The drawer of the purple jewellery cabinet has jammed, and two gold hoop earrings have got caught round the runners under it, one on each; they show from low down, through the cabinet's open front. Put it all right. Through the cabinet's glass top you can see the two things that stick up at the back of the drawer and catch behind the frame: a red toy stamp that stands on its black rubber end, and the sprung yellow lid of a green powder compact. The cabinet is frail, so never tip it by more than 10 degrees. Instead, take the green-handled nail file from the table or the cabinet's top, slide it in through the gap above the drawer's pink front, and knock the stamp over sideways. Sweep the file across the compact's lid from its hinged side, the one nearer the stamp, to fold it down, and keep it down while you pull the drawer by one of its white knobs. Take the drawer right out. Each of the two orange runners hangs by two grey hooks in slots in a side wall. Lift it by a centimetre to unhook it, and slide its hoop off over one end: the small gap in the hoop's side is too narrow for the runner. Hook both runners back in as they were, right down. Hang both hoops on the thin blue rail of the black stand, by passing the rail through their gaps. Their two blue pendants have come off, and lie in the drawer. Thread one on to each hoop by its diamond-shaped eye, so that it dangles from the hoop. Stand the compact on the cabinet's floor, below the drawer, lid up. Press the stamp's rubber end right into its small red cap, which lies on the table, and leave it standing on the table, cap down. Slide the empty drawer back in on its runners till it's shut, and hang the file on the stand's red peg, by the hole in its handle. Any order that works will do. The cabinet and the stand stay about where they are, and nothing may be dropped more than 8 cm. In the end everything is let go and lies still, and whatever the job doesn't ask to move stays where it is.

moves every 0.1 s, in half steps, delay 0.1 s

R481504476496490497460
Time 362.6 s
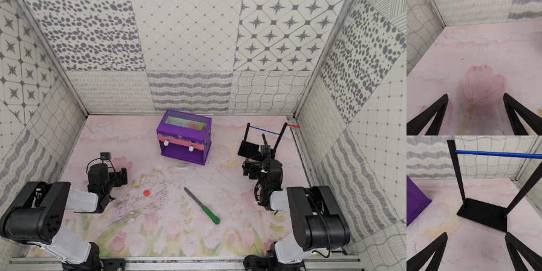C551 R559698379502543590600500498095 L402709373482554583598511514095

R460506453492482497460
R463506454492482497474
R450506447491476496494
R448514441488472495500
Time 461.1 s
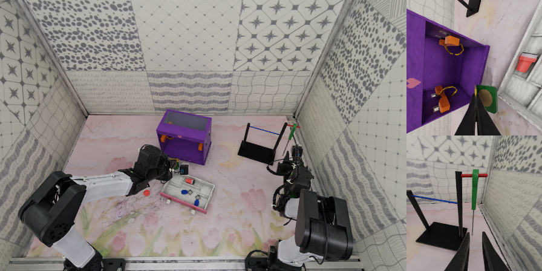C551 R588680376525511596597489477021 L472696375546558567503575434002

L523472506510508488498
L523472506510508488498
L523472506510508488498
L523472506510508488498
L523472506510508488498
L523472506510506488498
L523472506509506487498
L523472506509506487498
L523474506509506487498
L528488524510506488498
L532502542508506489498
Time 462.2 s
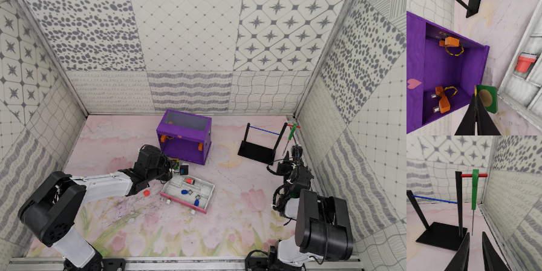C551 R588680376525511596597489477021 L472695375546558567502575434002

L538516557508506489498
L539524563508506489498
L538506553509508487498
L541494549511508486498
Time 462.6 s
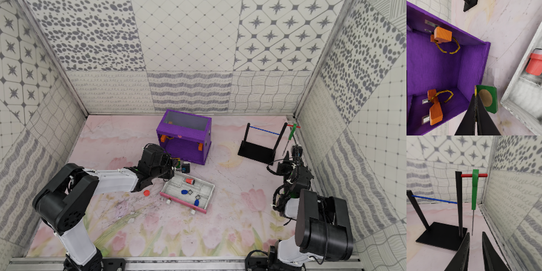C551 R588680376525511596597489477021 L473702380545559567502574433002

L542486548512508485498
L541488546512508487498
L535492538510508488498
L532492533508508489498
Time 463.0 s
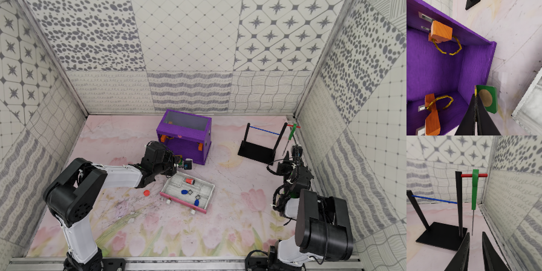C551 R588680376525511596597489477021 L474703385546558567503575434002

L532490533510508488498
L533490535510508488498
L533490535508508489498
L533490535508508489498
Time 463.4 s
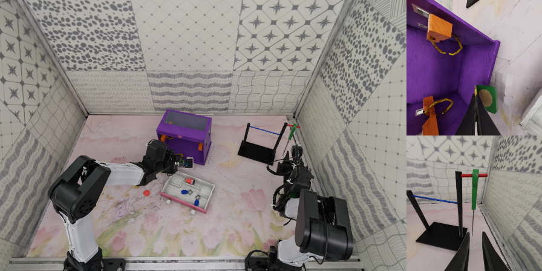C551 R588680376525511596597489477021 L475704388546558567503575434002

L532488528508508489498
L529492521506508490498
L528494515506508490498
L526492516507508492498
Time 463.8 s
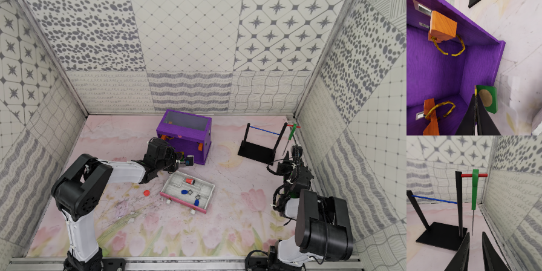C551 R588680376525511596597489477021 L476704390547557568504575434002

L526490516507508492498
L526490516506506490498
L526490516506506490498
L526490516506506490498
L526490516506506490498
L526490516506506490498
L526492516506506490498
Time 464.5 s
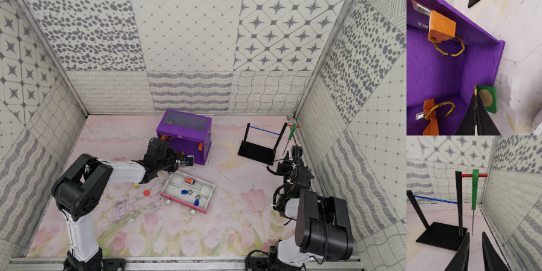C551 R588680376525511596597489477021 L476704390547557568503576435002

L522492513504506491498
L517492507504504494498
L513490504504504494498
L511492504504502494498
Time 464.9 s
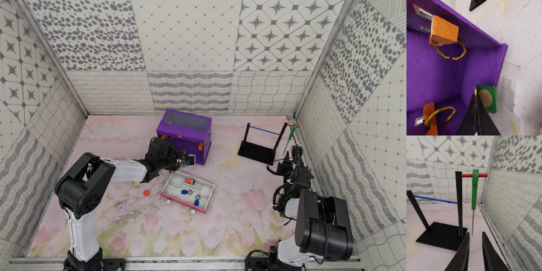C551 R588680376525511596597489477021 L478704392549555567503576435002

L511492504504502495498
L511494504
L510496502
L510496502
